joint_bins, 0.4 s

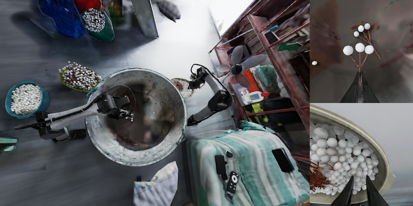R joints -8 106 81 -65 0 -5, 333 -543 80, 0 0 -100, -6 -100 0, 24. L joints -71 116 112 -86 5 39, 112 122 154, -7 -4 -100, -94 34 5, 3. Camera 0 0 850, 24 -21 -95, -10 -98 19

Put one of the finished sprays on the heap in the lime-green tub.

133 120 154 98 128 128 63 129 116 135 134 124 126 0
